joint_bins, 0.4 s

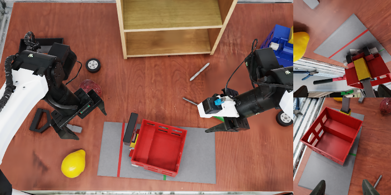R joints 11 86 68 -70 -45 -89, 231 -137 181, -12 70 -70, 98 18 1, 50. L joints -13 94 75 -80 26 -52, 231 173 146, -25 -39 -89, 66 -74 14, 94. Camera 22 22 855, 37 0 -93, 0 -100 0

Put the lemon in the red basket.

128 128 128 128 128 128 138 113 86 80 150 88 147 254
